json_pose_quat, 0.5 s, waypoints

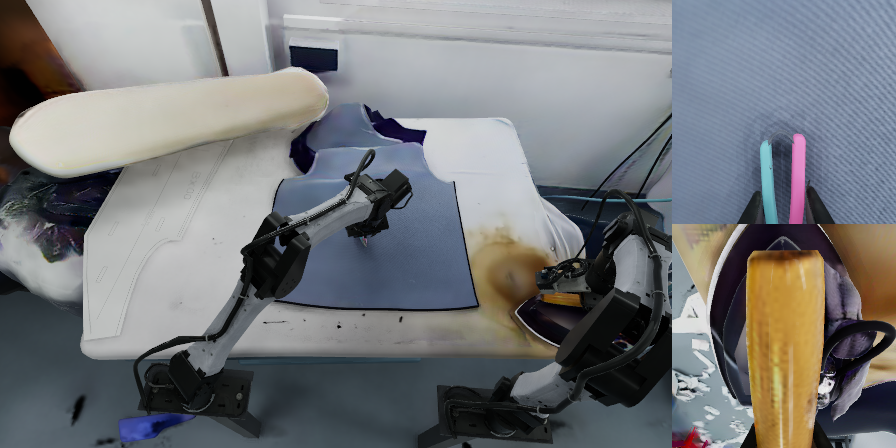R 223 -492 116, -4 -18 -98, 99 -12 -2, 25. L 424 -12 27, 33 10 -94, 31 -95 1, 22. Camera -143 19 934, 53 3 -84, 7 -100 1
{"right": {"position": [0.223, -0.492, 0.116], "rotation": [0.056, 0.744, 0.661, -0.075], "gripper": 0.025}, "left": {"position": [0.424, -0.012, 0.027], "rotation": [0.022, -0.973, -0.154, -0.171], "gripper": 0.022}}

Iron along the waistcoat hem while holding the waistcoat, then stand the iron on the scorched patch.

{"right": {"gripper": 0.000}, "left": {"position": [0.427, -0.012, 0.019], "rotation": [0.032, -0.970, -0.153, -0.187], "gripper": 0.042}}
